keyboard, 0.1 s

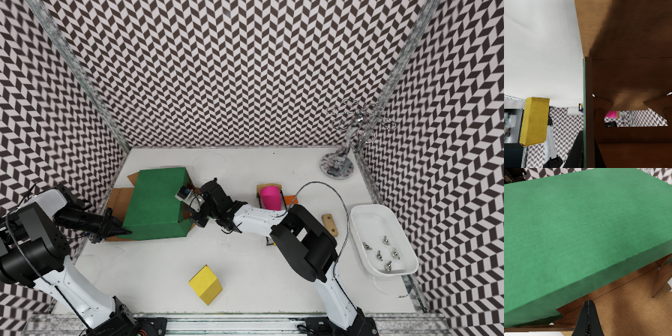R -233 707 392, -81 50 30, 34 -1 94, 0. L -425 714 311, 74 67 5, -6 -1 100, 4. Camera 797, -1 77 64, 100 1 0

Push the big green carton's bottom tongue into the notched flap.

L> d1 f1 s2 j1 x4
